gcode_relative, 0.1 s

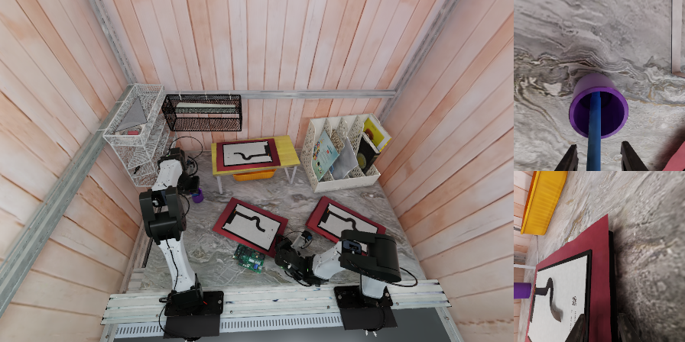R 224 -25 23, 86 23 -47, -28 -56 -78, 26. L 428 360 87, 13 -10 -99, -3 -99 10, 35. Camera -104 103 896, 62 -4 -78, -4 -100 2

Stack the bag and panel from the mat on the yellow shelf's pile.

T1 G91 G1 X0.0 Y0.0 Z0.0 A0.0 B0.0 C0.0 S26.4
T2 G91 G1 X-0.9 Y0.6 Z7.3 A-0.3 B-0.1 C-0.3 S35.6
